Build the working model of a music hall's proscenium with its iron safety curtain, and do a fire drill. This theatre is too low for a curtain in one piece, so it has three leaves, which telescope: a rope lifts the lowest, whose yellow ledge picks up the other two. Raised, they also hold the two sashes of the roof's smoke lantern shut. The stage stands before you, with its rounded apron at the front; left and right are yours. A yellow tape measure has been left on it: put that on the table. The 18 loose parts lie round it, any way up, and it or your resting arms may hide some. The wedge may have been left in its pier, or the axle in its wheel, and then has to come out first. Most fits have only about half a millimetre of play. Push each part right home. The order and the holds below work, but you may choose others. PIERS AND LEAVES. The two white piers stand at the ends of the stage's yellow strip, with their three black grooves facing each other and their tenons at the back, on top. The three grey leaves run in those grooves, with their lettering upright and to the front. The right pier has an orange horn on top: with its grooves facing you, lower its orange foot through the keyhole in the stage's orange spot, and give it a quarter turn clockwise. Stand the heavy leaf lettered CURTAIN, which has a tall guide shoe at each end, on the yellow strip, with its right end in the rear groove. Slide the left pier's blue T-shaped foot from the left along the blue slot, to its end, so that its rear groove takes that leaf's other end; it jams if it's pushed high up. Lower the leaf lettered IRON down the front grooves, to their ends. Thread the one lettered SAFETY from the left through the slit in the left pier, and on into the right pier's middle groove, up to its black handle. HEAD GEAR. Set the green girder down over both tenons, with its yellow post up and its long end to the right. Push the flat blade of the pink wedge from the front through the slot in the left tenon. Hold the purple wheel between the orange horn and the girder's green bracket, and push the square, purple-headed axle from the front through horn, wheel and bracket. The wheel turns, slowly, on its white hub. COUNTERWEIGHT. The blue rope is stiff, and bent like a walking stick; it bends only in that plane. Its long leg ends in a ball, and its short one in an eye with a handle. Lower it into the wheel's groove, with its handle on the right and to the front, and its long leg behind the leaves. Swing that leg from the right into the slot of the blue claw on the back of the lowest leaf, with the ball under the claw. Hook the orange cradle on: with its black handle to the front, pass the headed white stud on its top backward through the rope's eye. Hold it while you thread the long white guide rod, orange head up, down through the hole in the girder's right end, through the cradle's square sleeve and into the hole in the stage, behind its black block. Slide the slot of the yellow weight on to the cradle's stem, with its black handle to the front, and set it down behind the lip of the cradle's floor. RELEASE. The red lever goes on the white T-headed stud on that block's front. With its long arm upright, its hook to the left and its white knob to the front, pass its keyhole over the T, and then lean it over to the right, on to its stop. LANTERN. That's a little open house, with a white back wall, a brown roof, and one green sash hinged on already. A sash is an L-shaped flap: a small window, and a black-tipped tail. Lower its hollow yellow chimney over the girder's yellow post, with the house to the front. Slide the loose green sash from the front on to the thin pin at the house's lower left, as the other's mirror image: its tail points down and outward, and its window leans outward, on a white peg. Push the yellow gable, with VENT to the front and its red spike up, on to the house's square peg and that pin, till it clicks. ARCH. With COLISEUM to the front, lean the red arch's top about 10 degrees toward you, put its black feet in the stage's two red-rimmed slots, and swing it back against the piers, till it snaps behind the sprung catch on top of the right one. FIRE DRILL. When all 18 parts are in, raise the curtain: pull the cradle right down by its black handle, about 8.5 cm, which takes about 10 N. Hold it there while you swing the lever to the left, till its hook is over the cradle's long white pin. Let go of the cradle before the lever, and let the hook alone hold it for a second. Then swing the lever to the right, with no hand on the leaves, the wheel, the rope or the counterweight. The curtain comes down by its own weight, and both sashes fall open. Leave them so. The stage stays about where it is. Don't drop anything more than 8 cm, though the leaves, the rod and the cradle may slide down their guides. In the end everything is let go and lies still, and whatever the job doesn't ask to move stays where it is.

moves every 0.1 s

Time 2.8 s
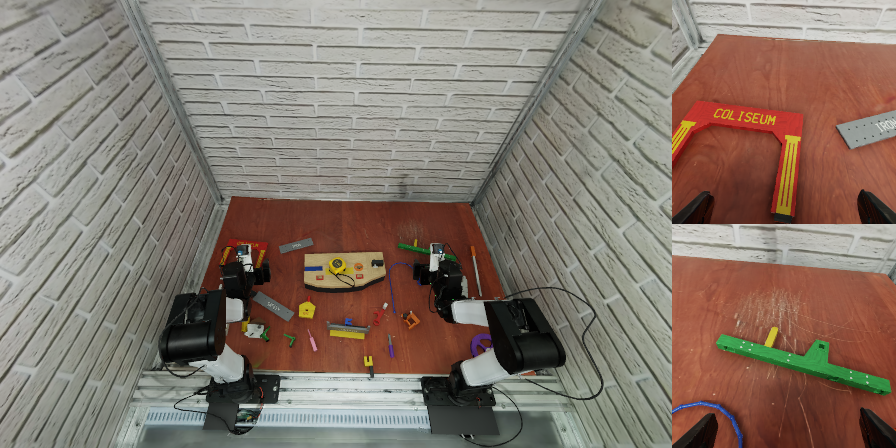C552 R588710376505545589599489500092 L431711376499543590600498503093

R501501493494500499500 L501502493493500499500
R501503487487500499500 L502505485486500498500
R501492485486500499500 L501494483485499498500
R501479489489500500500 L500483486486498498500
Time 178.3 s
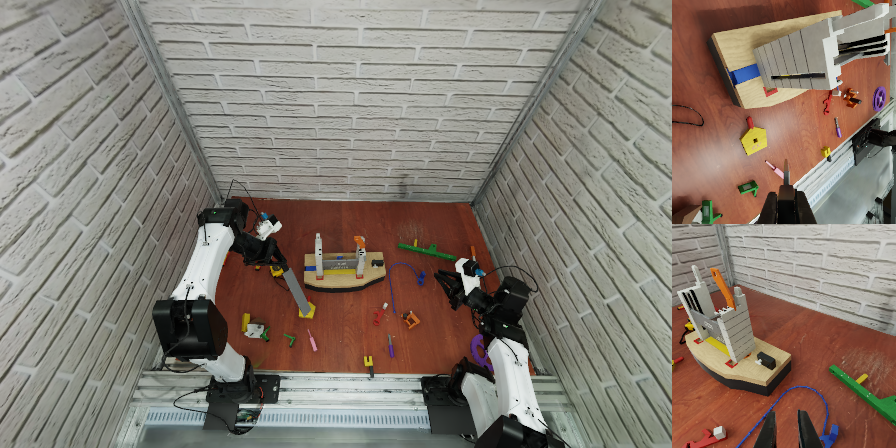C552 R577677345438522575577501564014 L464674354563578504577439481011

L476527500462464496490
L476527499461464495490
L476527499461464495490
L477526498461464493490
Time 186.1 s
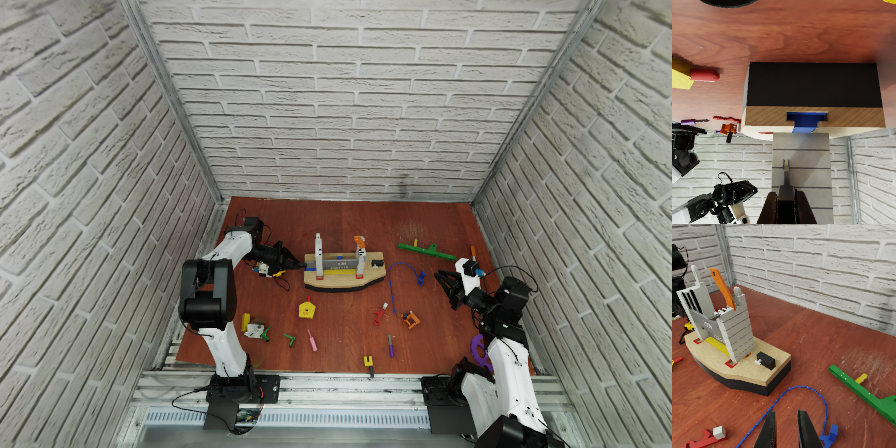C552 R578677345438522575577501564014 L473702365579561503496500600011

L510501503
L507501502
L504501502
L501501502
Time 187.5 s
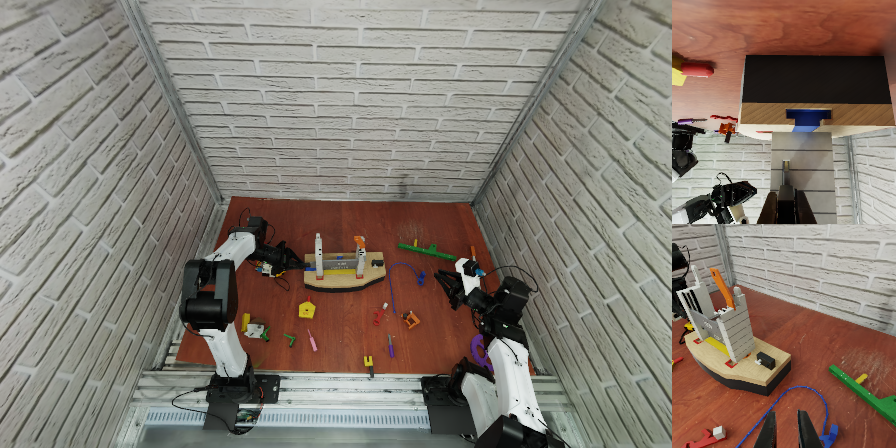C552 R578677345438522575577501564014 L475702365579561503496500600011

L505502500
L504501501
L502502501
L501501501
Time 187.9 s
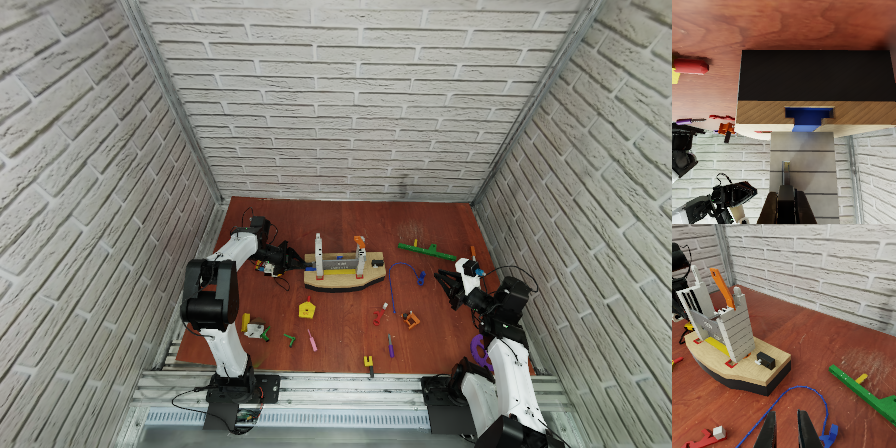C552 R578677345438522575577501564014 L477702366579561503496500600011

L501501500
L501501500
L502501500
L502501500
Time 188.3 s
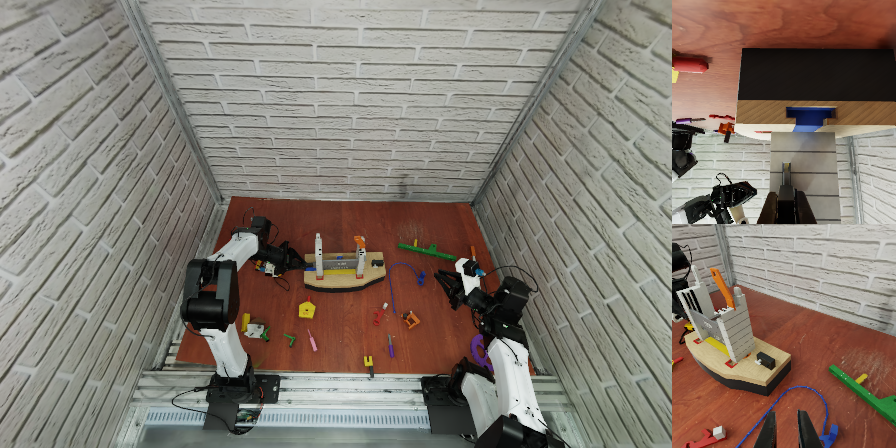C552 R578677345438522575577501564014 L478703366579561503496500600011

L505501500
L507501500
L509501501
L509501501
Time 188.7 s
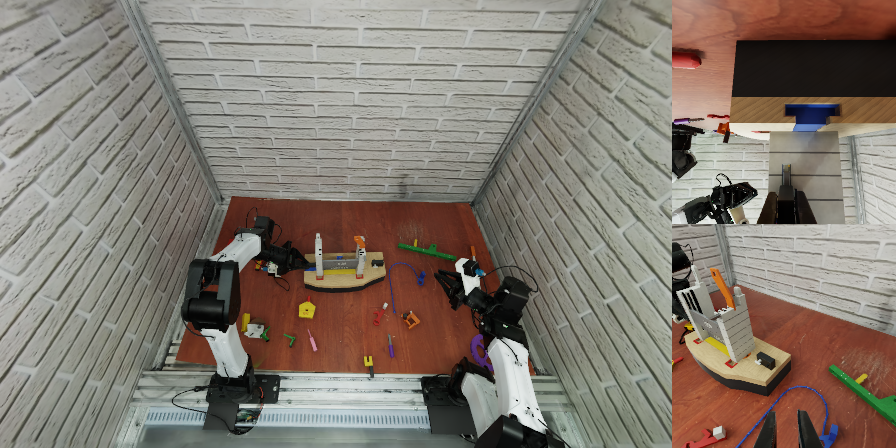C552 R578677345438522575577501564014 L480703366579561503497500600011

L504501501
hold
hold
hold
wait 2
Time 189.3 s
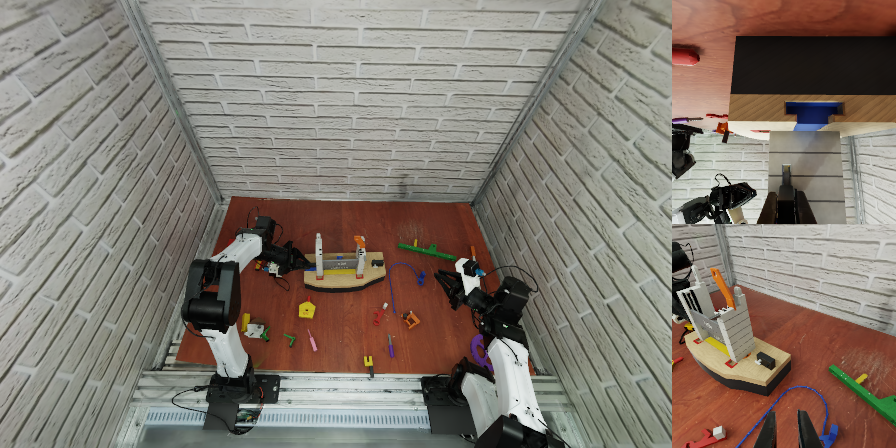C552 R578677345438522575577501564014 L481703366579561503496500600011

hold
hold
hold
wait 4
L500503501
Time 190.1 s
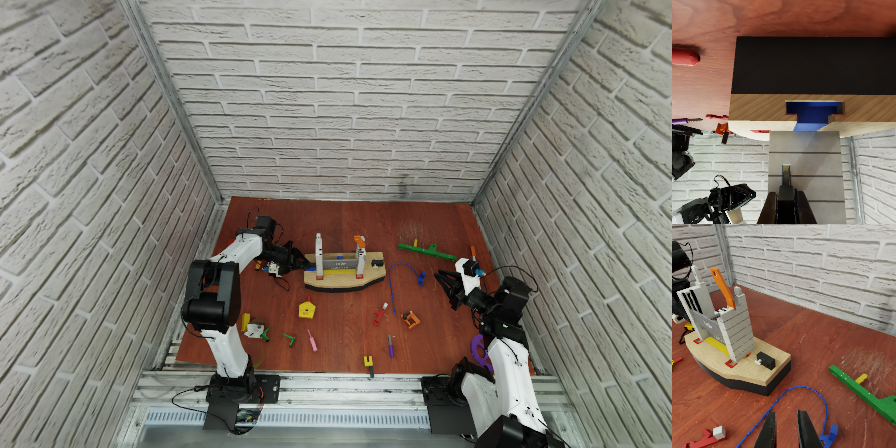C552 R578677345438522575577501564014 L481703366579562503496500600011

L499505501
L499505501
L500505501
L500505501
L500505501
L500505501
L500505501
L499504501
L499504501
L500504501
L500504501
L500504501
L500504501
L500504501
L500502501500500500516
L501500501500500500516
L500500501501501500514
L498500499
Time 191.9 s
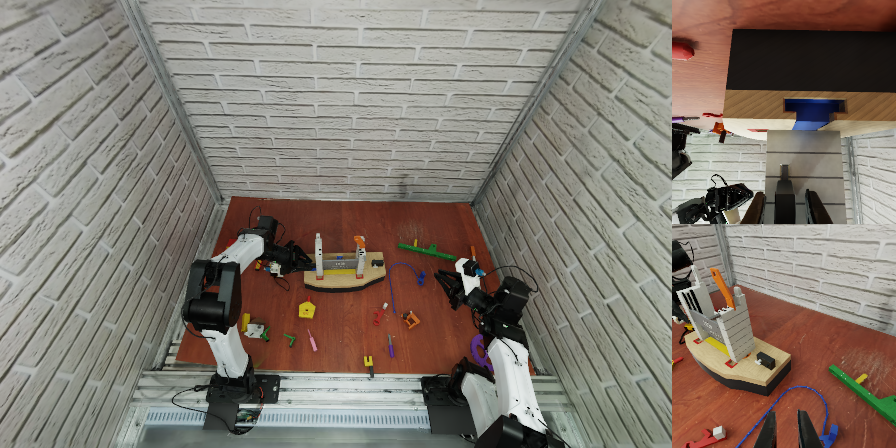C552 R578677345438522575577501564014 L482703366579561504495501600026

L496500499
L496500499
L495500499
L495500499
L497500499
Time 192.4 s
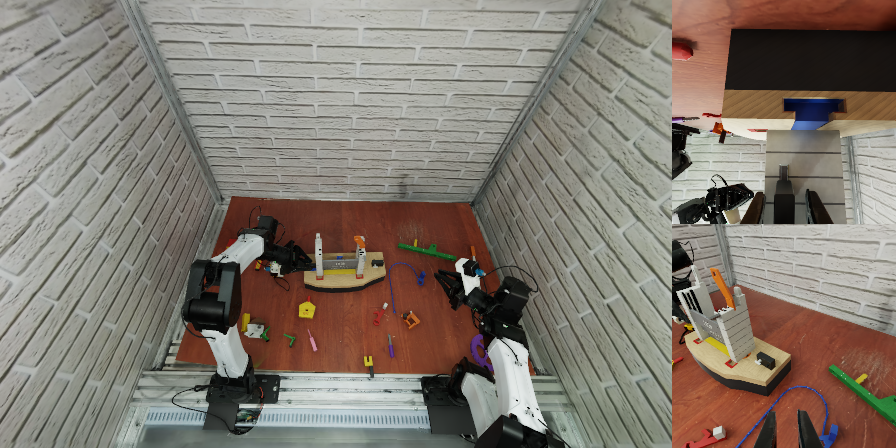C552 R578677345438522575577501564014 L482703366579561504495500600026

L498500499
L498500499
hold
hold
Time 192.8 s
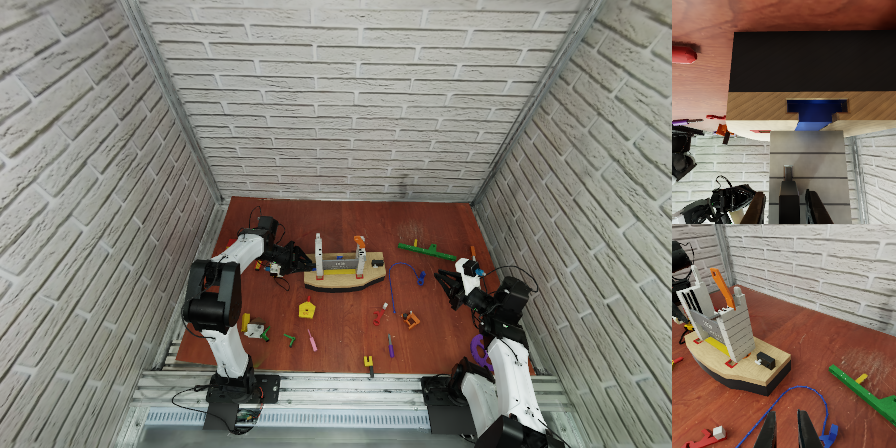C552 R578677345438522575577501564014 L482703365579562503497499600026

L499499501
L499499502
L500499502
L500499502
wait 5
R505517506490502494500 L490494493498501500500
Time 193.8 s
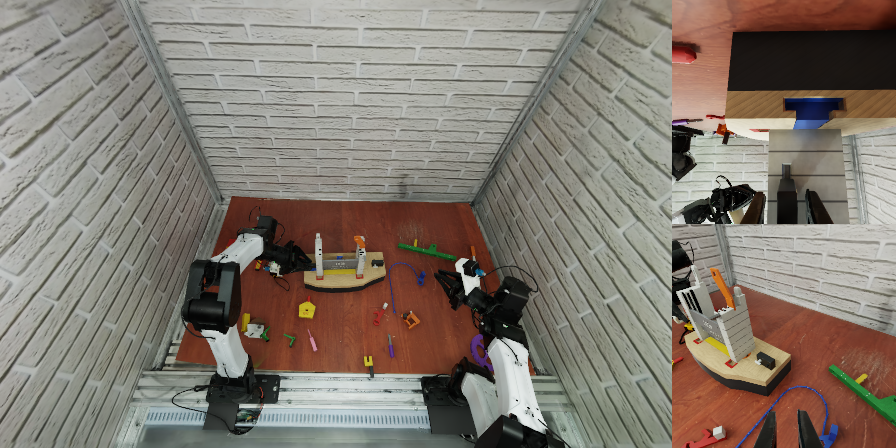C552 R578677345438522575577501564014 L482702366579562503497499600026

R510534511479504488500 L481488487497503500500
R515543519470501480517 L476482491504505499500
R516549522464498475517 L477479495511507498500
R517545524464491471510 L484480497520511498500
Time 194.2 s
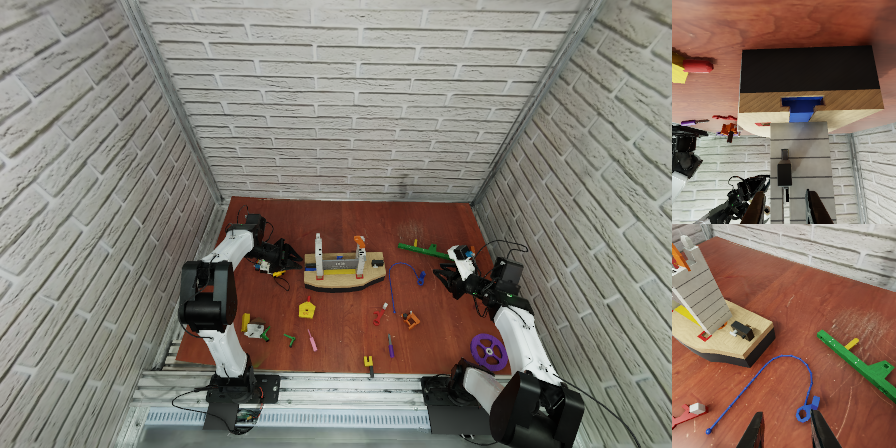C552 R583687355445552566579506561030 L473699366578562504499495600026

R517541523465485468500 L488479498528513497500
R517533523469479467500 L491477496534515498500
R516531521470475468500 L491477493538515498500
R515531518472472469500 L490480491540516500500
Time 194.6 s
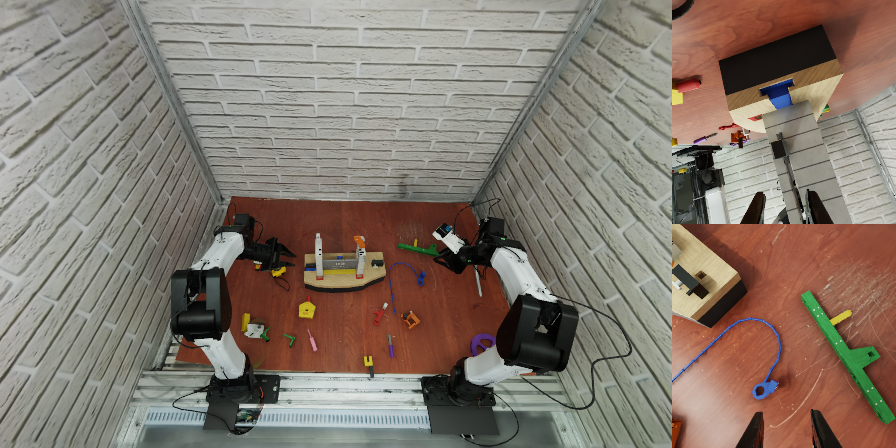C552 R590695370457582539568501573031 L468694366580559513510467594026

R514529517474470470500 L489482492543517501500
R513529519477469472500 L489483492546517503500
R511528522480468474500 L489483492548517504500
R507530525485473479500 L490482491549517506500
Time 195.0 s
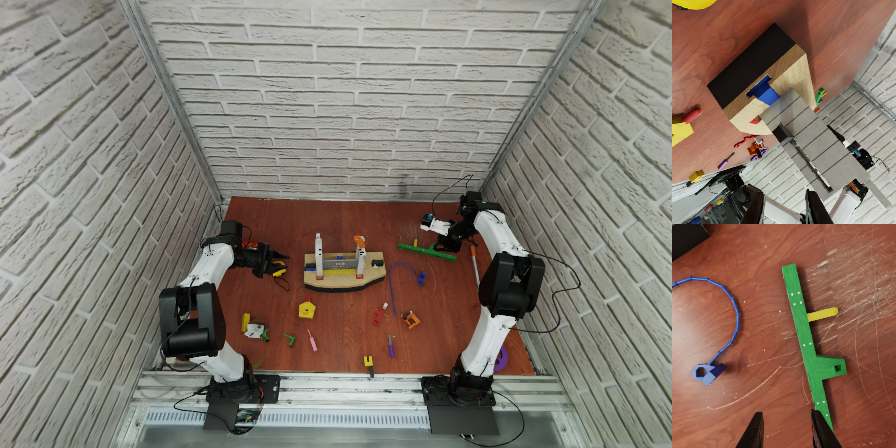C552 R595702387475595517545496589031 L463690363580555524523435572026

R504530527490477482500 L490481492550517508500
R497531518493484489500 L490482492550516510500
R492530514495490494500 L490483491550515511500
R490527501494494498500 L490484491550515513500
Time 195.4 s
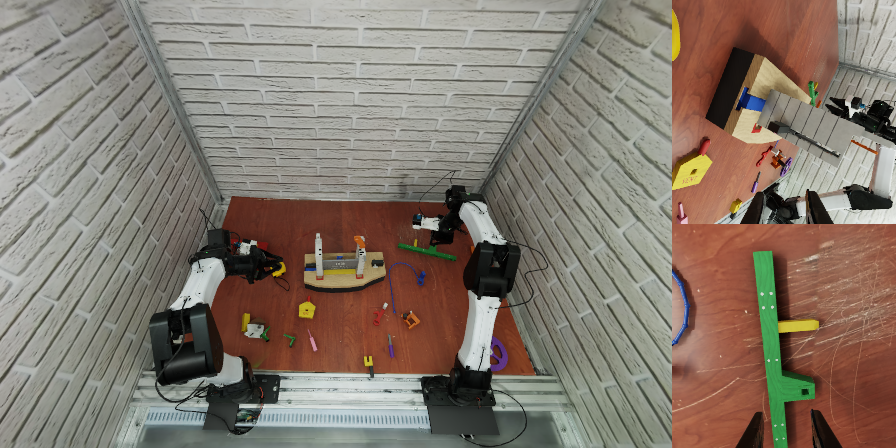C552 R596710396484598511531494595031 L459686360579549536537414536026

R490525496494497500500 L491484491550514514500
R492517493495497501500 L491484492549514516500
R493514491495498501500 L492484492549513518500
R493513489494498501500 L492484492548512519500
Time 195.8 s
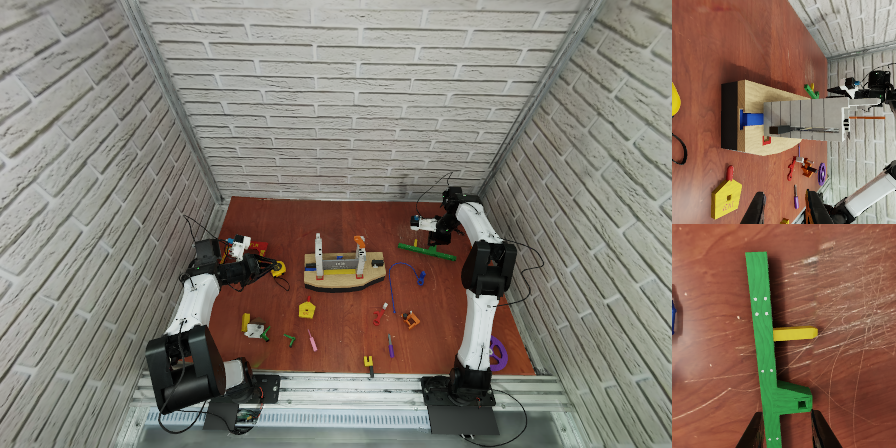C552 R595713398485598511531494595031 L455683357576543548551414496026

R493512488494498501500 L492485491546511520500
R493510489494498501500 L493486491543510519500
R493510488494498501500 L493487492541509519500
R493508490494498501500 L495488492538508519500
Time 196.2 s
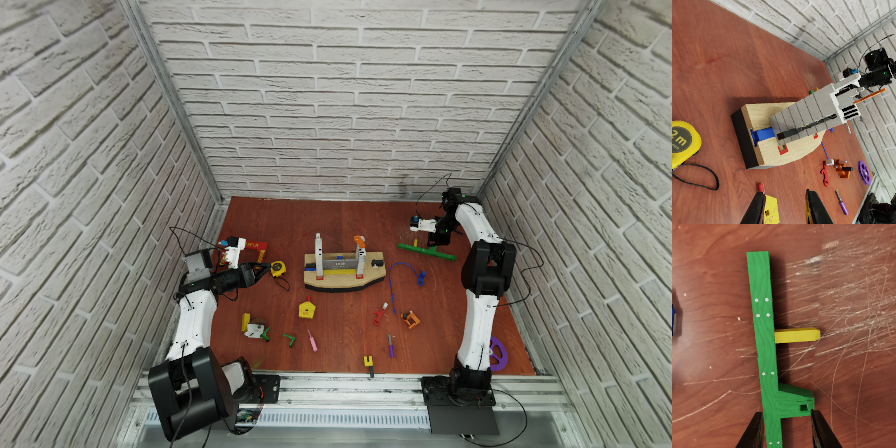C552 R595714397484598511530495595031 L451680354573537558564432464026

R494508491495498501500 L495488492536507519500
R496506493496499501500 L496488493534507519500
R499502496 L496489493532506519500
R500500498 L496491493530506518500
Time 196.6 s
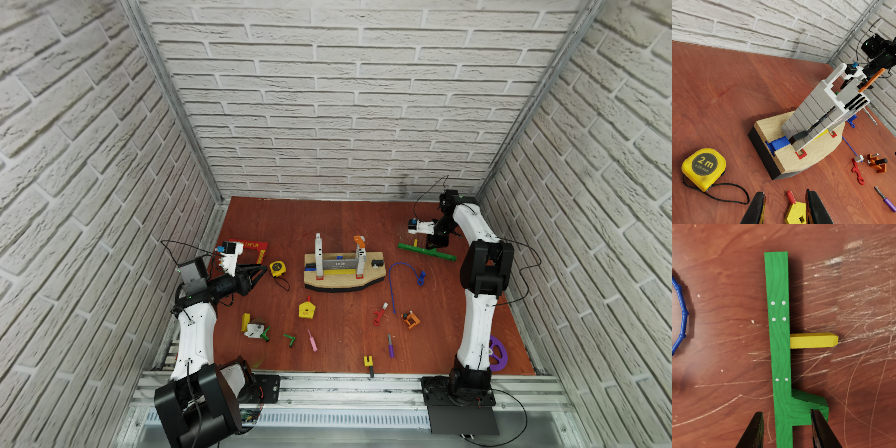C552 R594716395484598507529498596031 L449678352569533564571452448026

L497492493528505517500
L497492494526505516500
L498492494525505516500
L498492494522504515500
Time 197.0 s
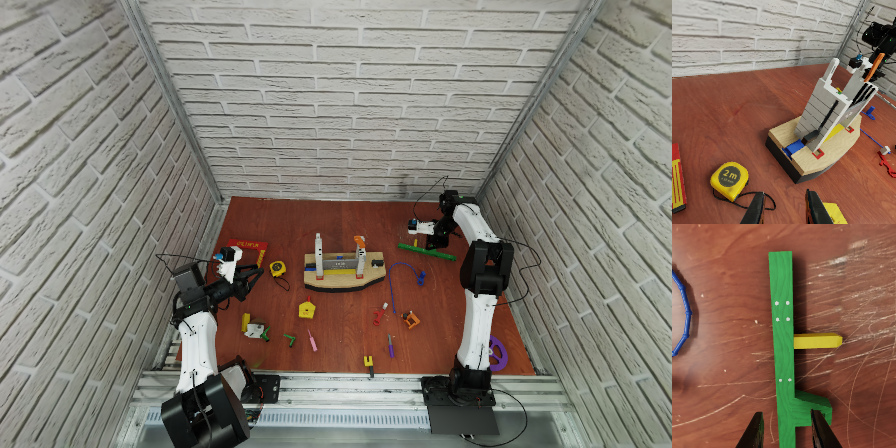C552 R593716395484598506529499596031 L447677350566529570575474439026

L499494494520504513500
L501495494516503510500
L501497495512503508500
L502497496510503506500
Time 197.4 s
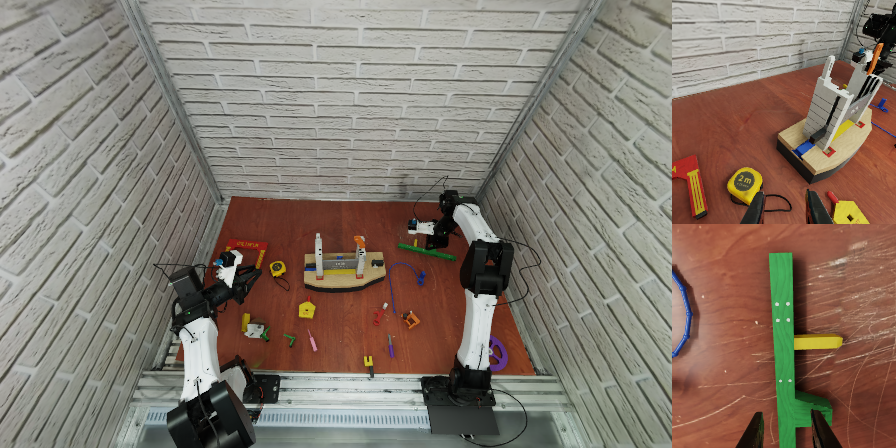C552 R593716395483598506529499596031 L446676348564526573577489437026

L502497496510502506500
L502497496509502505500
L502497495510502505500
L501498497508502505500
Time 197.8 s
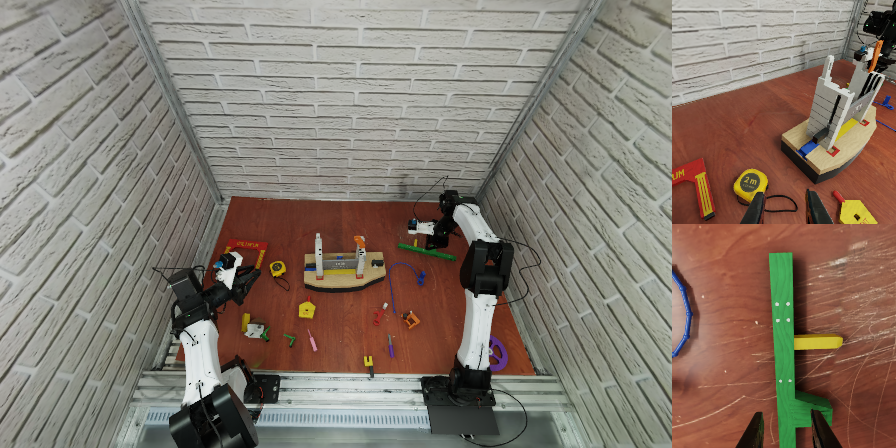C552 R593716395483598506529499596031 L446676348563525574577494437026

L502499497507503504500
L503498498506503503500
L503498498505503502500
L504498498505502502500
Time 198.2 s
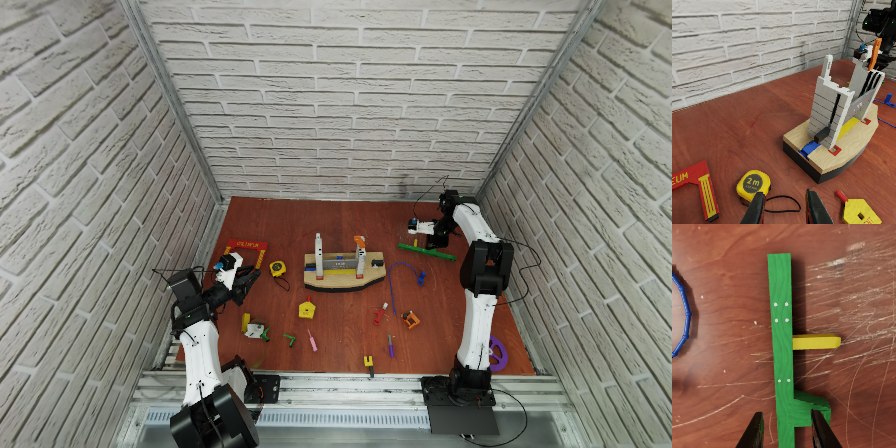C552 R593716395483598506529499596031 L446675348563524574577497436026

L503499498504502502500
L502499498503501501500
L501498500
hold
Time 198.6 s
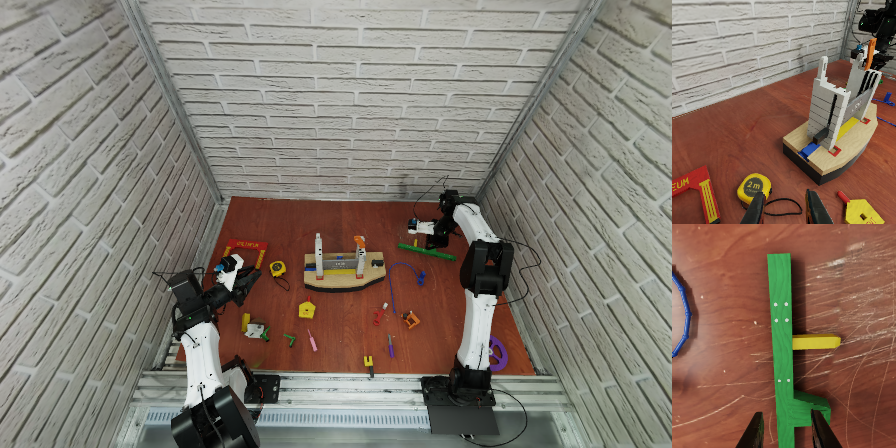C552 R593716395483598506529499596031 L446675347563523574576500435026

hold
hold
hold
R498509500
R497516500
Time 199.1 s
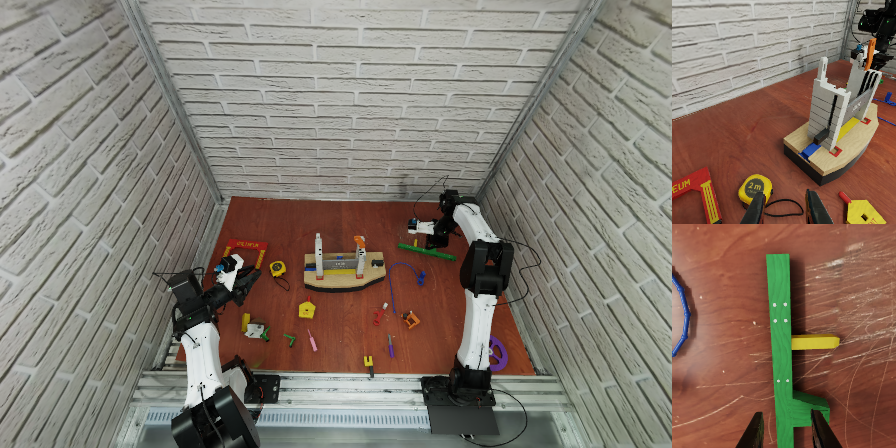C552 R593716395483598507529498596031 L446675347563523574576501435026

R496521500
R496522499
R496519500
R496515500
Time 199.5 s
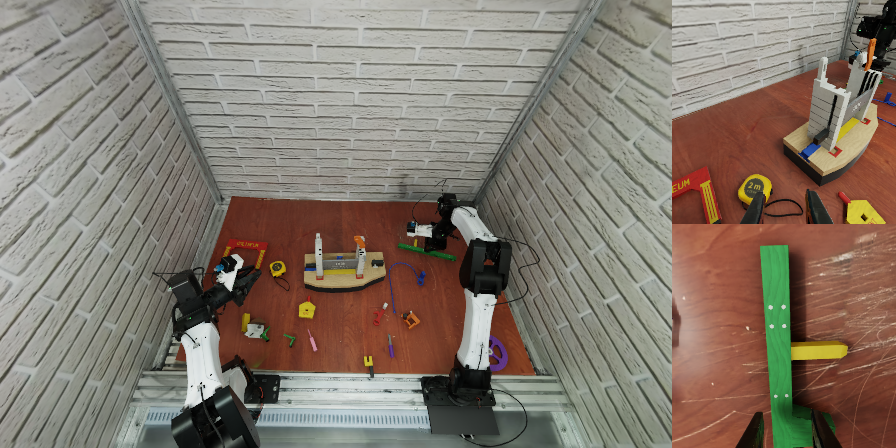C552 R593720396483598507529498596031 L446675347563523574576501435026

R495514499
R495514499
R495514498
R495514497
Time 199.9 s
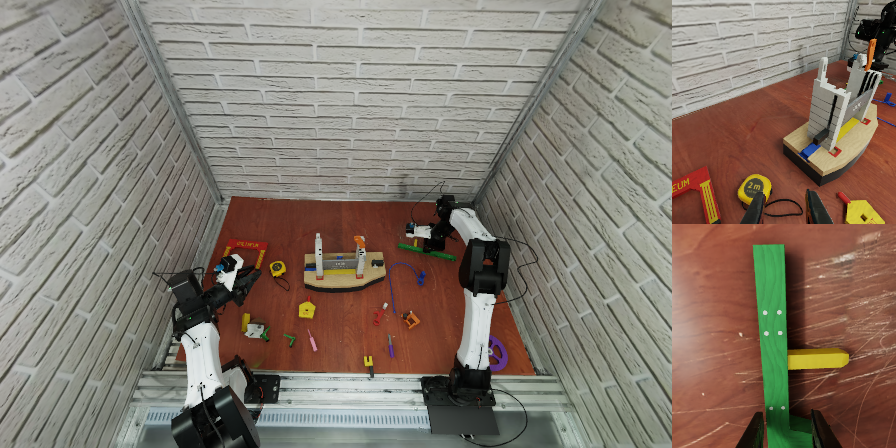C552 R593723396484598508528497596031 L446675347563523574576500435026

R495514496
R495511496
R495509496
R496507496
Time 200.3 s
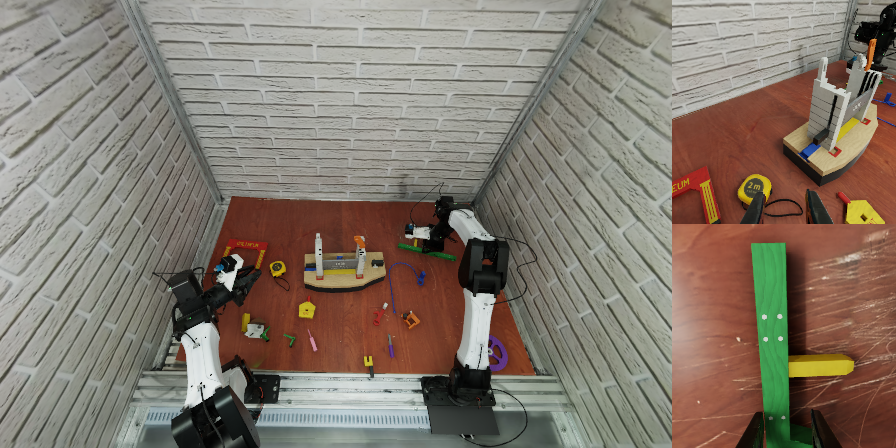C552 R593724397483598508528497596031 L446675347563523574576500435026

R496507496
R497507495
R496507495
R497506496
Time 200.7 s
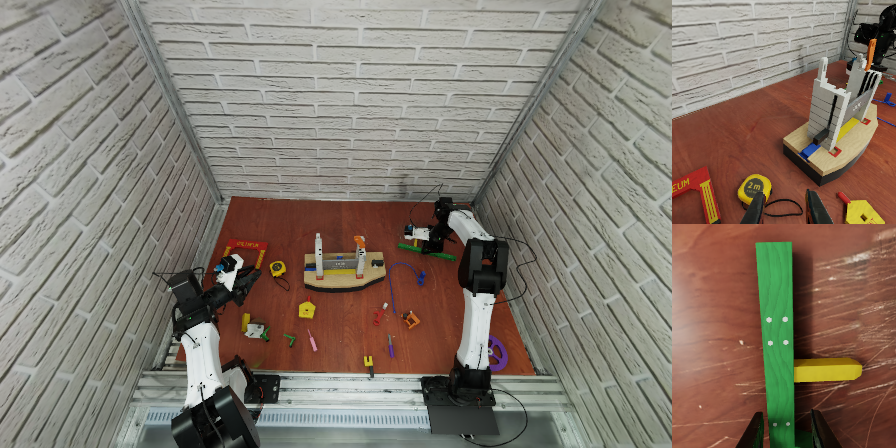C552 R592726396483598507528498596031 L446675347563523574576500435026

R498503498
hold
hold
hold
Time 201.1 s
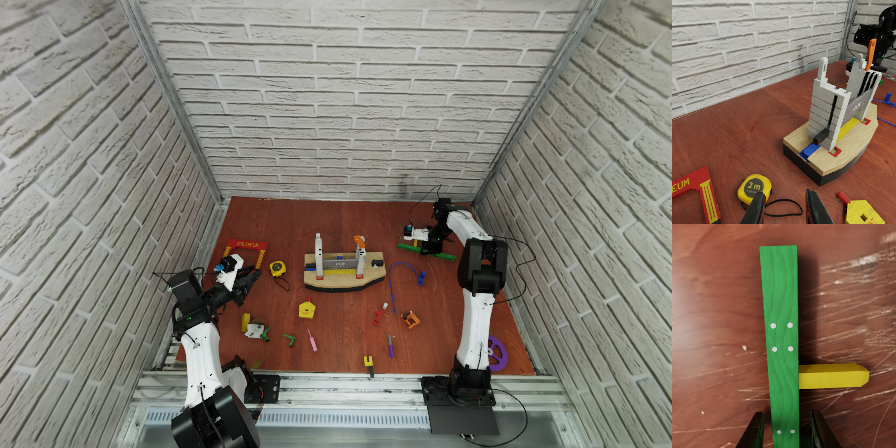C552 R591726396483598506529499596031 L446675347563523574576500435026

hold
R501500500500500499470
R501499500500500499470
R501500500500500499486
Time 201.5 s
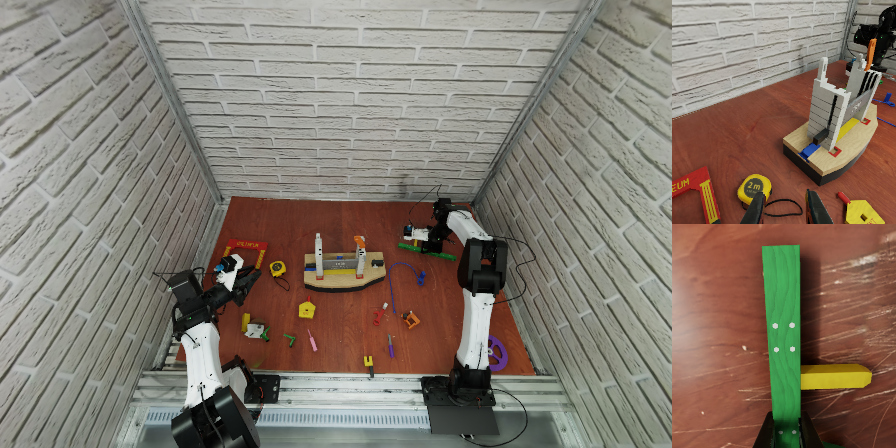C552 R591726396483598506529499596015 L446675347563523574576500435026

R501500500499500499486
R501500500500500499486
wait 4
R501489495498500500490
R501479491496501500490
R498467497500501498490
R495457506507501497490
R484445511517501496490
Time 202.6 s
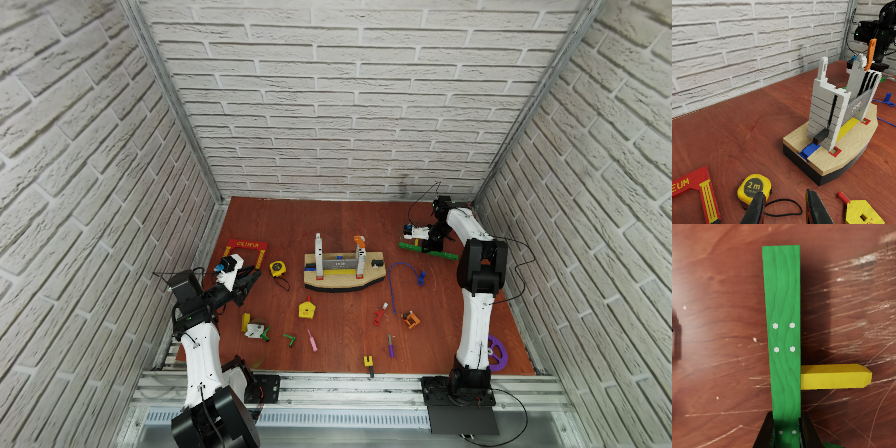C552 R591723394486599504530500596015 L446675347563523574576500435026

R474430513525500496490
R463413513534498496490
R456405515540497498490
R452407511543496500490
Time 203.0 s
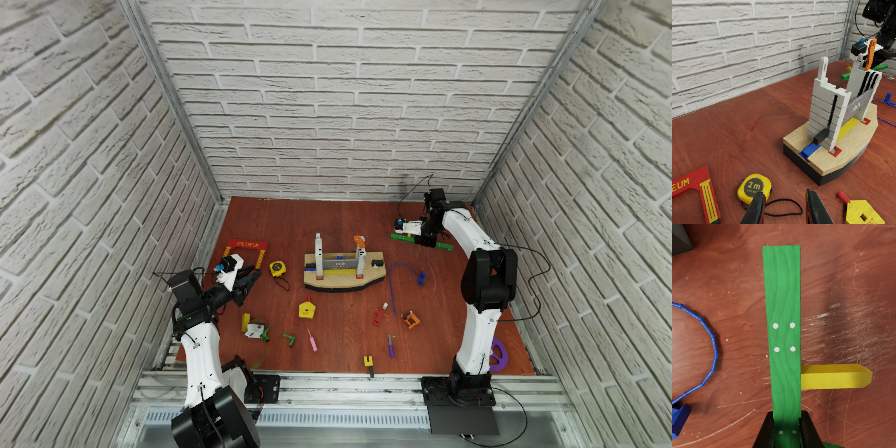C552 R580706394490597523525480595015 L446675347563523574576500435026

R451411508544496502490
R451413505546495503490
R451411504548494504490
R451407503550494504490
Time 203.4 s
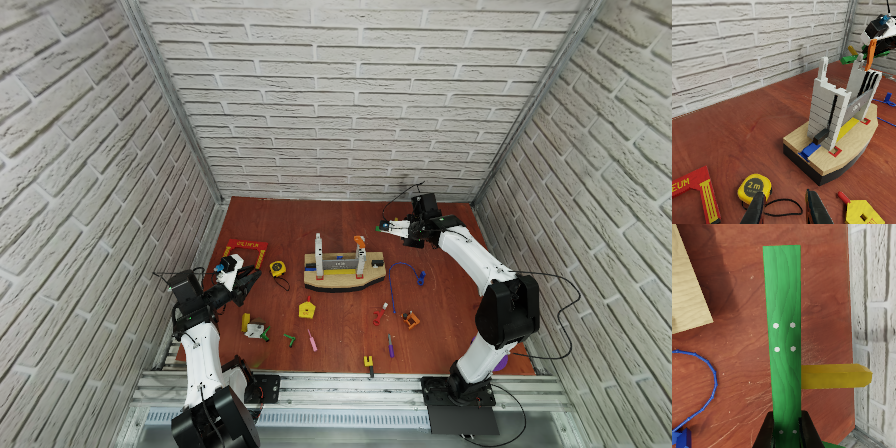C552 R561686389486581558515444582015 L446675347563523574576500435026

R452402501553494504490
R453400499555495503490
R455399495556495501490
R456399491557499499490
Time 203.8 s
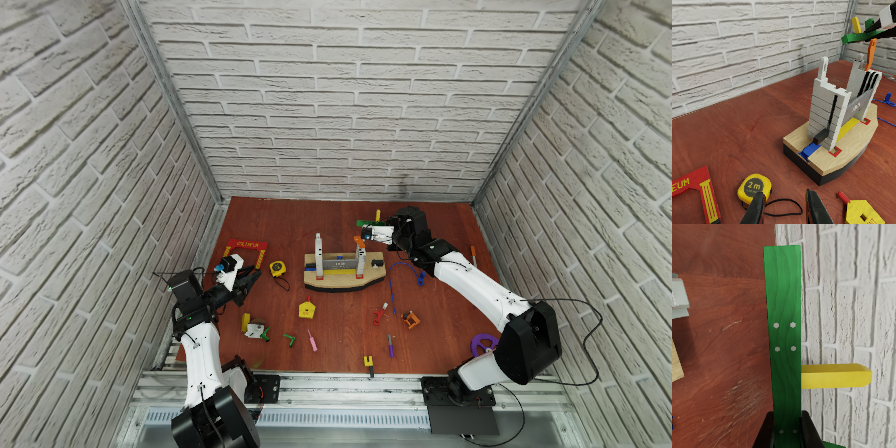C552 R545671386480556580506419558015 L446675347563523574576500435026

R459398487558503499490
R458411483554508502490
R459422479550512506490
R460451483539512511490
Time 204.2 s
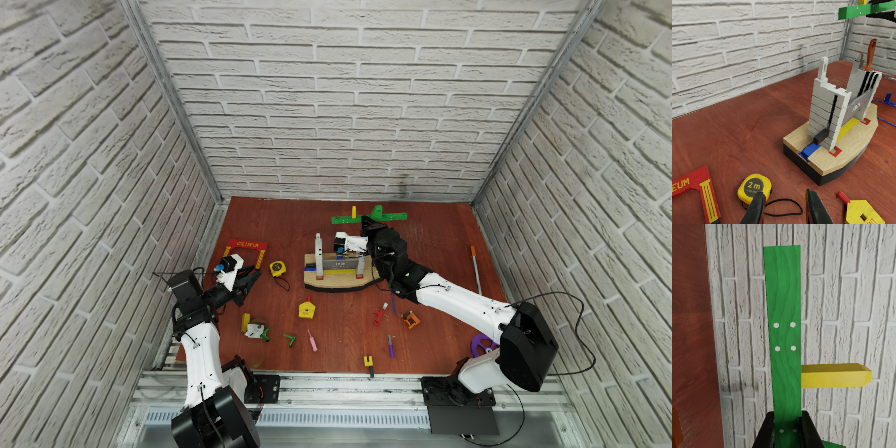C552 R522655379477514596498401513016 L446675347563523574576500435026

R462481488528510513490
R474507494516506509490
R482517497509502506490
R495508498506501505490
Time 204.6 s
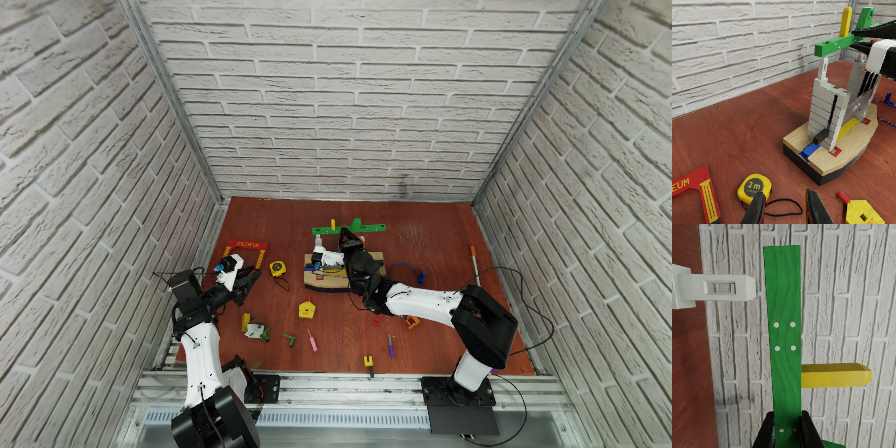C552 R510667377479506598495400505016 L446675347563523574576500435026

R500500500505501506490
R503490500506501506490
R503489500505501505490
R503489500505501504490
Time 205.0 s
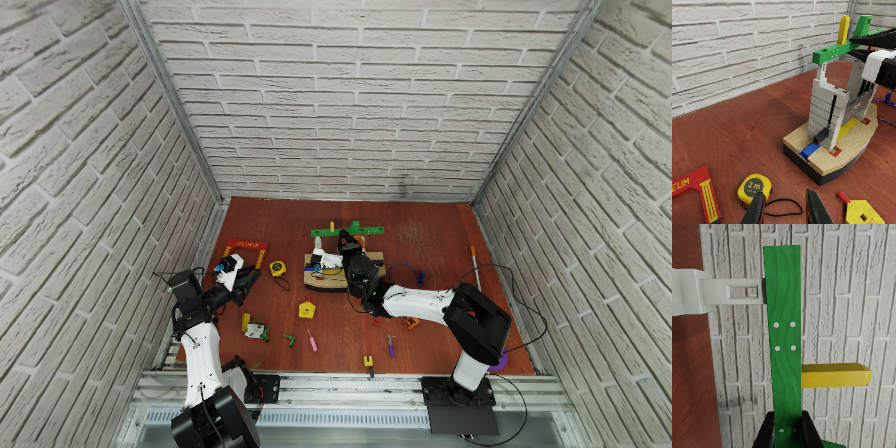C552 R509669377479504598497400503016 L446675347563523574576500435026

R503488500504501504490
R503489500504501504490
R503488500504501504490
R503488500504501504490
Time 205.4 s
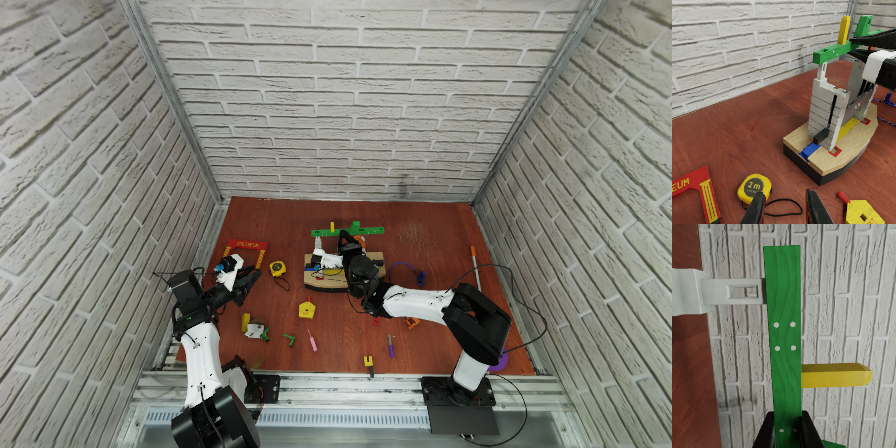C552 R509669377479503598497400503015 L446675347563523574576500435026

R503489500503501504490
R502490500503500503490
R501494500
R501496500
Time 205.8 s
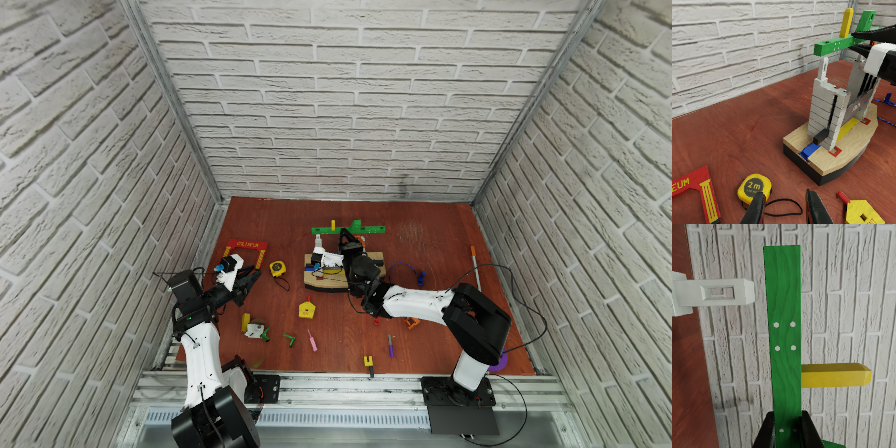C552 R510666377480500598500400500015 L446675347563523574576500435026

R501498500
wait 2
R500498500
hold
R500501500499500500490
R501504500
R501505500
R501505499
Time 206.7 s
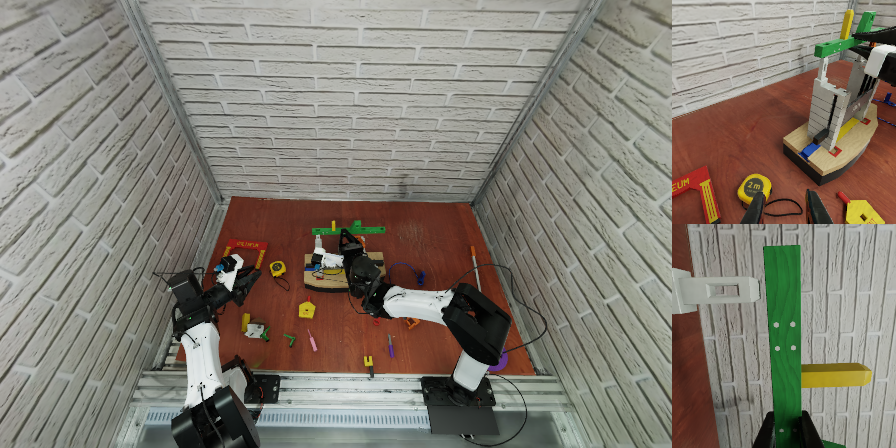C552 R510667376480500598500400500015 L446675347563523574576500435026

R500504500
R500503500
R500503500
R499504500
R499505500
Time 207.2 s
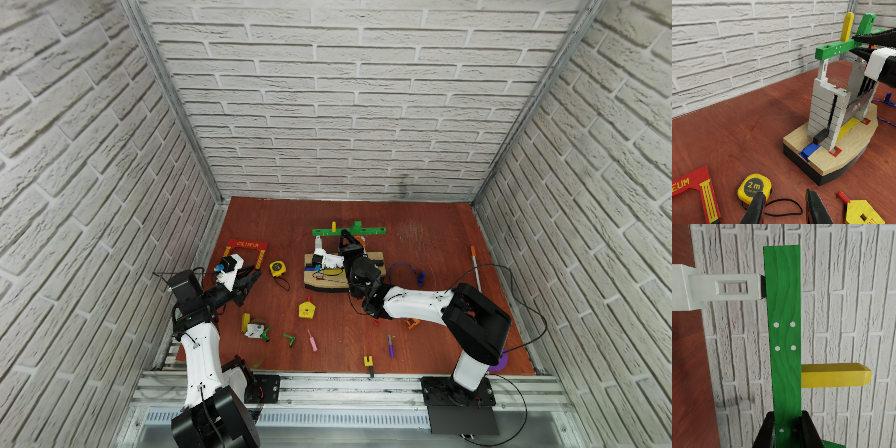C552 R510668376480500598499400500015 L446675347563523574576500435026

R499506501
R499509501
R499512501
R498515501
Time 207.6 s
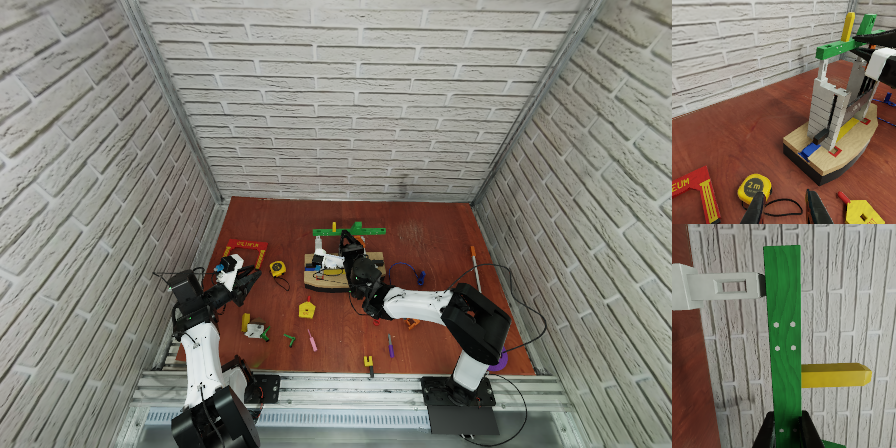C552 R510668376480499598500400499015 L446675347563523574576500435026

R498516501
R498514501
R499513501
R499511501
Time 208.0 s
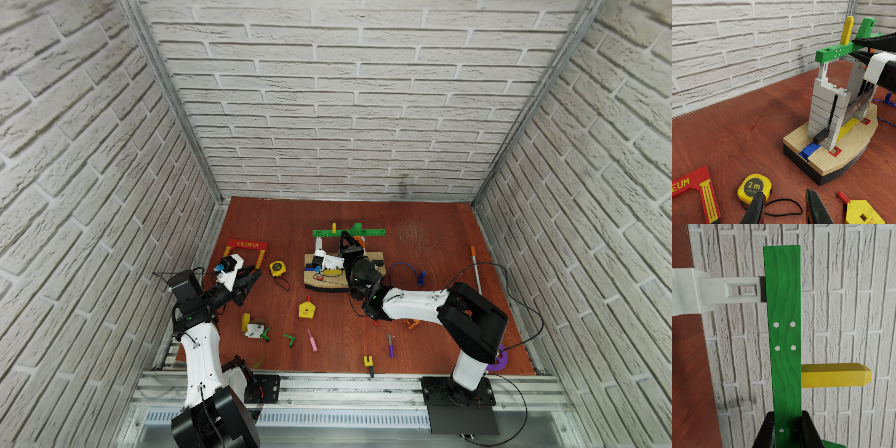C552 R510669376480499598501400499015 L446675347563523574576500435026

R499511501
R499511501
R499511501
R499510501
